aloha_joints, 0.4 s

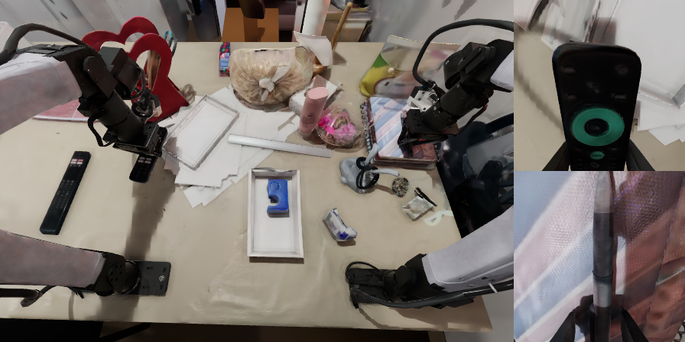R joints -14 113 85 -63 1 -11, 354 -397 53, -1 0 -100, -5 -100 0, 36. L joints -5 98 72 -68 0 3, 289 283 83, -4 1 -100, -14 -99 0, 44. Camera 52 -3 550, 38 2 -92, 3 -100 -1
[-0.093, 1.708, 1.264, -1.183, 0.006, 0.048, 0.48, -0.237, 1.974, 1.487, -1.103, 0.012, -0.188, 0.39]

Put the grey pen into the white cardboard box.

[-0.261, 2.089, 1.772, -1.274, 0.012, 0.240, 0.33, -0.241, 1.976, 1.489, -1.104, 0.013, -0.181, 0.32]
